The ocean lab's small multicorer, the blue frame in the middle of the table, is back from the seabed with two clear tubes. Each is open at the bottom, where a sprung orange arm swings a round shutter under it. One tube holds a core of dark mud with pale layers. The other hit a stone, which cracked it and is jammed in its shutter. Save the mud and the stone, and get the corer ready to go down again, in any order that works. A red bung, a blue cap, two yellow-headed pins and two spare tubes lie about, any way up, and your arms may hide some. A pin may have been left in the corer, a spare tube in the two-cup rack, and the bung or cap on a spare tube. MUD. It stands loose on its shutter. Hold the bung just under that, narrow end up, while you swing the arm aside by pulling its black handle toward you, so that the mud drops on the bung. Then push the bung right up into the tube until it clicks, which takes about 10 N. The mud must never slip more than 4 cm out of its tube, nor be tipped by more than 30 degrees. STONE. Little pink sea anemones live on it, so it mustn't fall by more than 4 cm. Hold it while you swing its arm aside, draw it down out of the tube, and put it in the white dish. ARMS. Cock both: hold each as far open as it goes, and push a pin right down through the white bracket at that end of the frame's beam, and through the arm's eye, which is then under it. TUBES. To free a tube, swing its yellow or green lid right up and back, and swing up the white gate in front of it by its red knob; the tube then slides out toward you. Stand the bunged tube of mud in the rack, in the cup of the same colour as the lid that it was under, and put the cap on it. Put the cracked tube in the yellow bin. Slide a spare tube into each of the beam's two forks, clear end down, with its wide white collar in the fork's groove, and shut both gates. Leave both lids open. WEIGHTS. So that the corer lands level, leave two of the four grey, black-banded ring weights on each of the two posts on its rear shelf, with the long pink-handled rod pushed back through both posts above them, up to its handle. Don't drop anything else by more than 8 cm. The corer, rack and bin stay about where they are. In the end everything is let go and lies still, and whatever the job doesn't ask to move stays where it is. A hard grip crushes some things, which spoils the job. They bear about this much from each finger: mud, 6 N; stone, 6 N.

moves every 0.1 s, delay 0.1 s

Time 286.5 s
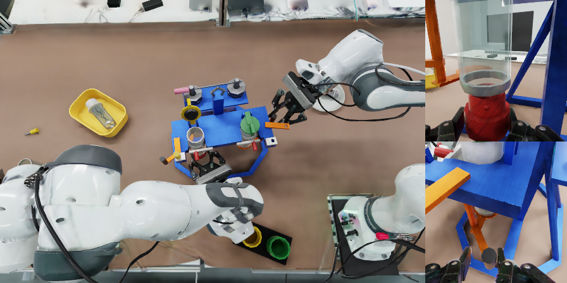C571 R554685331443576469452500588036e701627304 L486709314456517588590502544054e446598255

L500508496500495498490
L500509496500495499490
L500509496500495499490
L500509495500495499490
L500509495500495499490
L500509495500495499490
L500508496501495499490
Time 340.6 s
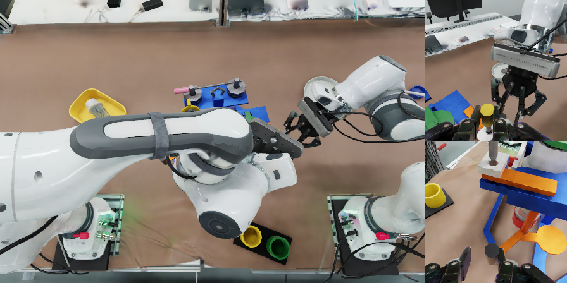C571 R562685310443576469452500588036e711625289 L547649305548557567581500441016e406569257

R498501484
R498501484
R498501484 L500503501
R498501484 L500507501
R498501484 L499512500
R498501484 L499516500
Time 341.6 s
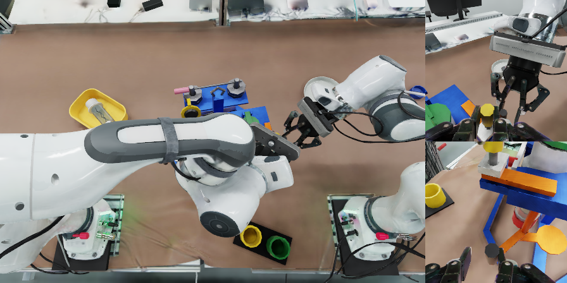C571 R562685310443576469452500588036e711625289 L547656305548557567581500441016e408570257

R498501484 L499507500
R498501484 L499506500
R498501484 L499508500
R498501484 L499509500
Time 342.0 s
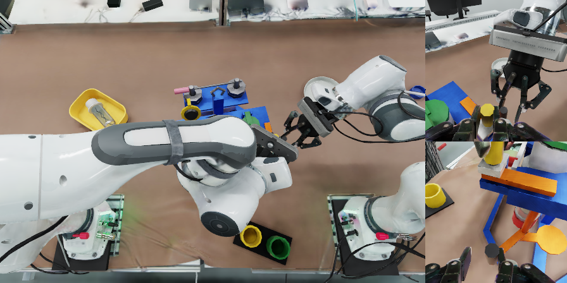C571 R562685310443576469452500588036e711625289 L547658305548557567581500441016e409570257

R498501484 L499507500
R498501484 L499505500
R498501484 L499505500
R498501484 L499505500
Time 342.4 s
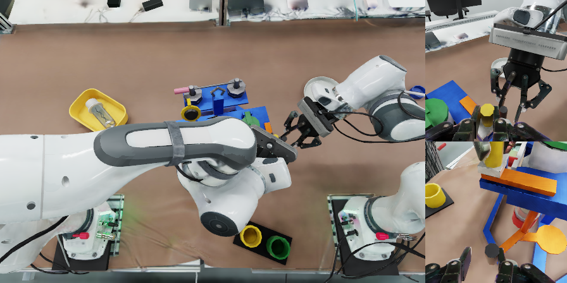C571 R562685310443577470452500588036e711625289 L547658305548557567581500441016e409570257

R498501484 L499505500
R498500484 L499505500
R498500484 L499505500
R498500484 L499505500
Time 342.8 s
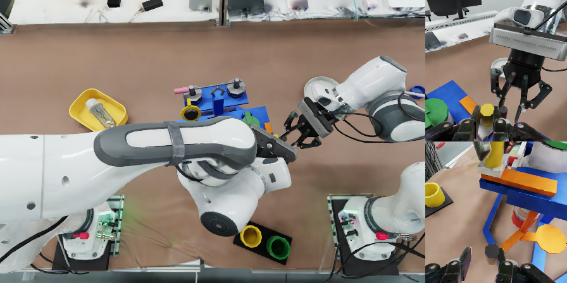C571 R562685310444577470453499588036e711625289 L547658305549557567581500441016e409570257

R498500484 L499505500
R498500484 L499505500
R498500484 L499505500
R498500484 L499505500
R498500484 L499505500
R497500496 L499505500500500500520
R496500509 L499505500500500500520
R502490514 L499505500499500500520
R509481518 L500502500500500500511
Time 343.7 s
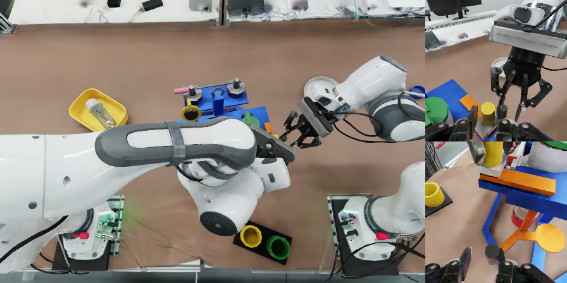C571 R562685310444578470453499588036e711625289 L547659306548557567581500441036e410570257

R516469522499500501500 L500500498
R522459525 L500499498
R532462528501506499500 L500499498
R539468528503510496500e518499461 L500499498
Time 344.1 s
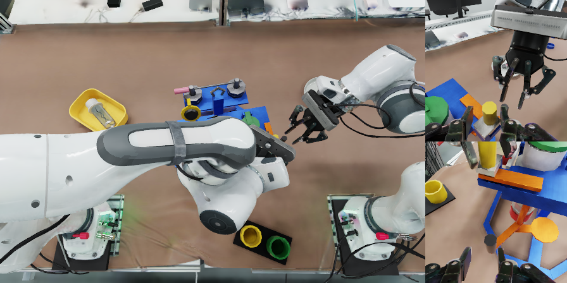C571 R568679315447580471454501589036e713624285 L547660306549557566581500441036e410570257

R530478522502509497500 L500499498
R532484520503512494500 L497487492
R534489519503515491500 L493476487
R539491520505517488500 L490466482
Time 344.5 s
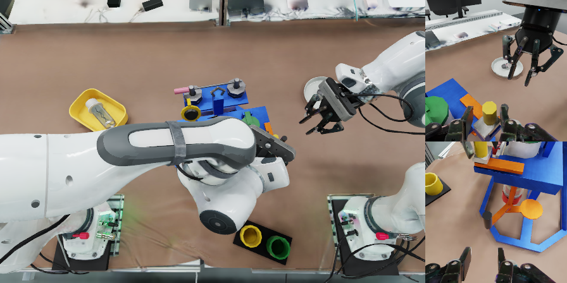C571 R578674320450584480463501593036e716622274 L547659306549557566581500441036e409570257

R545493524507518485500 L486457478499499500500
R535496521506514488500 L485460482
R537498524507514486500 L483463488499495502500
R539499526507514484500 L484468492497491503500
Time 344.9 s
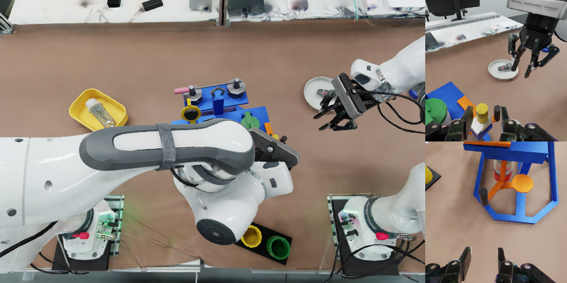C571 R590673323459591490476500597036e717617264 L547651301550556566581498441036e406569256

R532498525506512486500 L486476494497492503500
R536497528508512485500 L491478495497490503500
R541497532509513483500 L494479496496488503500
R536496530508511485500 L496480497496490503500
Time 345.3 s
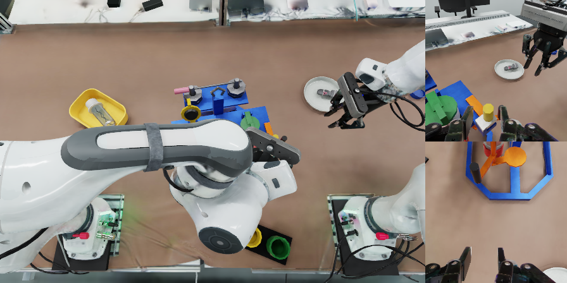C571 R599674325472596497487500599036e715611258 L544648301542559569587496450036e404568256

R539495532508511484540 L497481496495488502500
R543495535509511482540e489479494 L497483497495486502500
R538494534508509484540e490482498 L498486497495487503500
R540494535508509484535 L498487496494485502500
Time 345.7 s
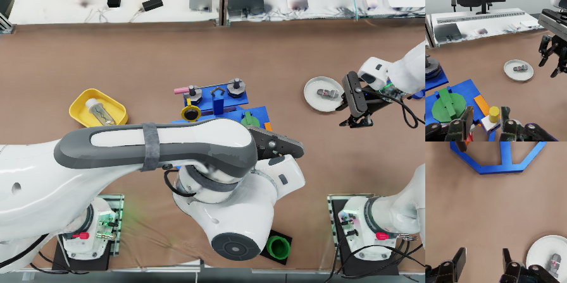C571 R610675329488599503495496600062e713606254 L542645301534562571592494461036e405568255

R543493536508509483522 L497489495493484502500
R541493535507508484509 L497490495493484502500
R544493535507508483500 L496491494493484501500
R546494537507508482500 L494492493493483501500
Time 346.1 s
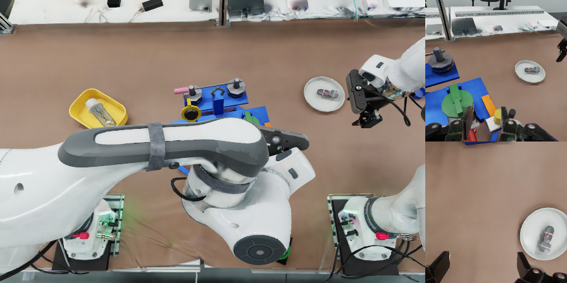C571 R621676334503600506500494600084e710601253 L540644302523565572597493475036e408569254

R545494536507508482500 L493493492493484502500
R546495537506507482500 L492494491492485502500
R547496537506507481500 L492495491492485503500
R549497538505507481500 L491495491492486503500
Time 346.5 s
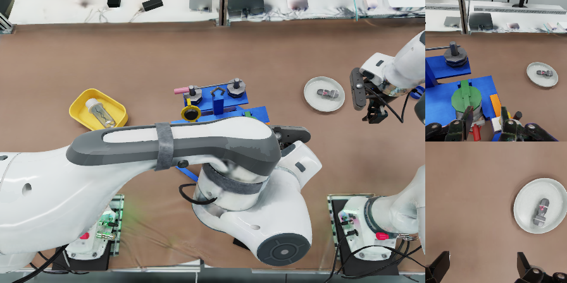C571 R633678339520598509504490599084e705595252 L538643303512569572599492490036e411571254

R550499539505506482500 L491495490492487503500
R551500540504506483500 L492495489492488503500
R552500540503506483500 L492496489492488504500
R539497534503504487500 L494495489493491504500
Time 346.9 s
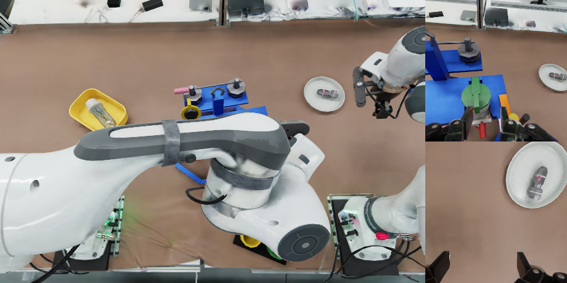C571 R647681345536593508507489599084e700589254 L535644303502572570600494503036e414572253

R539497534503504488500 L495496489493492504500
R540497535502503488500 L495497489493493504500
R545500538502503487500 L494497490493492504500
R535498535502502490500 L495496490494494504500
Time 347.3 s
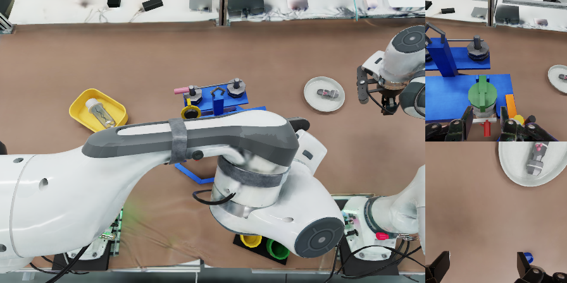C571 R658684349547588505511489599084e695585256 L533644303496573568599496510036e416573253

R535498536501501490500 L496498492494495503500
R536499539501500490500 L496501494494496503500
R541502542501500490500 L495503496494497503500
R533499538501499492500 L496502496494497502500
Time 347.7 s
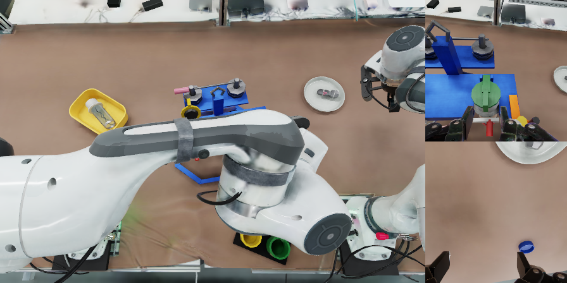C571 R668687353554584501513490599084e692582260 L533645304493573568599498513036e418574253

R534500538501500493500 L496503497494498502500
R537500539501500493500 L496505499494498502500
R541502541500500493500 L497506500494499501500
R544504542500500493500 L497504498494499501500
